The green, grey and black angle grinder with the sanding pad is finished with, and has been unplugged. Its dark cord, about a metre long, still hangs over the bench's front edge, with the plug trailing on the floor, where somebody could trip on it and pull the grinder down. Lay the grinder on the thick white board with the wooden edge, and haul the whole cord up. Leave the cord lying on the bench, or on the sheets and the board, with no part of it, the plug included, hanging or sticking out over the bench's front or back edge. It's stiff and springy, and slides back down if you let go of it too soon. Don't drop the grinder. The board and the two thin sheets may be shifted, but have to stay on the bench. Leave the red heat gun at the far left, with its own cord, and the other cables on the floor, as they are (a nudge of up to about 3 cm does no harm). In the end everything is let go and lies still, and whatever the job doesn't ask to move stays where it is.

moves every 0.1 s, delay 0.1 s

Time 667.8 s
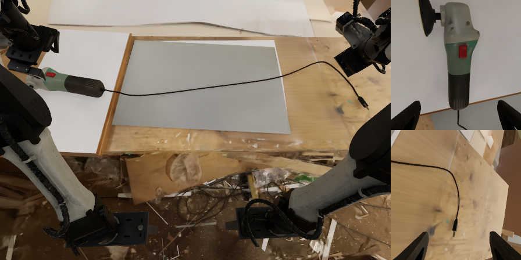C563 R619604364537572558574439529073 L395609355485597518517484597093

R501504501
R501504501
R501504501
R501503501
R501503501
R501503501
R501502501
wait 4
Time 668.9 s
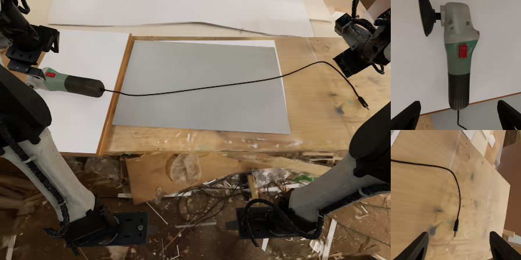C563 R619605364537573558574440529073 L395609355485597518517484597093

hold
hold
hold
hold
hold
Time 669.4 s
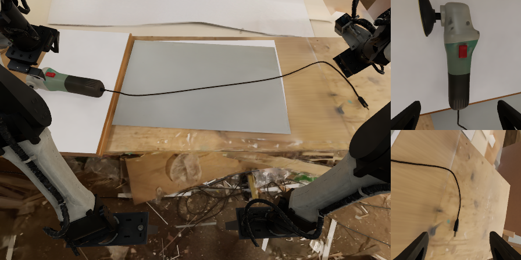C563 R619605364537573558574440529073 L395609355485597518517484597093

hold
hold
hold
hold
hold
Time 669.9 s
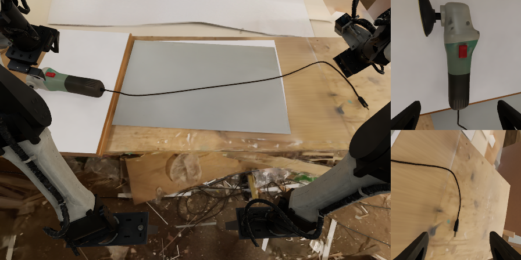C563 R619605364537573558574440529073 L395609355485597518517484597093

done
